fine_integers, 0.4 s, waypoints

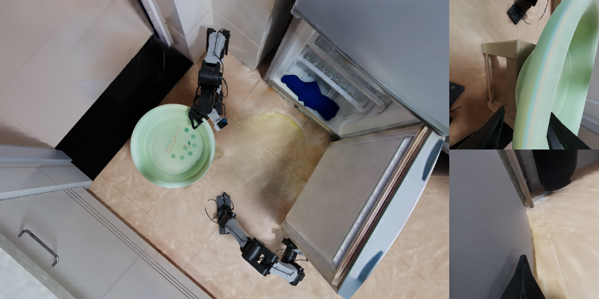R 350 -396 146, 55 81 -22, 70 -58 -42, 0. L -73 133 311, -32 -57 -76, -60 -49 63, 59. Camera 15 -44 1529, 1 5 -100, 100 -9 1
35019,-39593,14611,-18994,-5182,-11968,0,-7258,13279,31075,22370,-9501,-1042,5927

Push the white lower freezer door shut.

29030,-35170,15313,-19268,-4650,-11526,0,-7227,13279,31088,22377,-9484,-1035,6020
